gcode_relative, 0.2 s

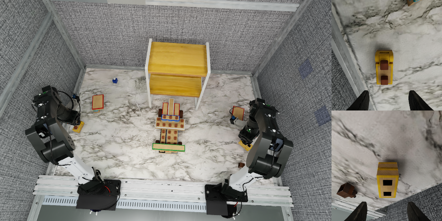R 253 -425 83, -18 -18 -97, 71 -71 0, 53. L 301 481 89, 6 -4 -100, -20 -98 3, 52. Camera -91 0 981, 48 0 -88, 4 -100 2

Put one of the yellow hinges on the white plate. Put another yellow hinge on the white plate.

T1 G91 G1 X-2.8 Y-3.4 Z-16.3 A-0.3 B0.1 C-0.3 S53.3
T2 G91 G1 X0.5 Y0.2 Z-16.1 A0.0 B0.0 C-0.2 S53.7
